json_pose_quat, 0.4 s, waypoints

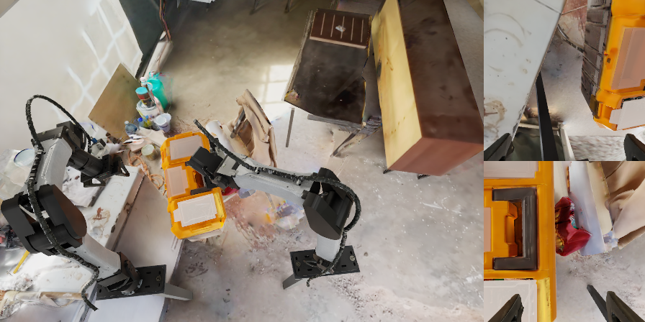R 292 -2 140, 51 7 -86, 16 -99 1, 71. L 310 356 141, 3 -26 -97, 16 -95 26, 90. Camera -113 -45 916, 50 -3 -87, -9 -100 -2
{"right": {"position": [0.292, -0.002, 0.140], "rotation": [0.015, -0.961, -0.082, -0.264], "gripper": 0.071}, "left": {"position": [0.310, 0.356, 0.141], "rotation": [0.131, 0.988, 0.081, 0.005], "gripper": 0.090}}

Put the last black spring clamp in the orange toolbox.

{"done": true}
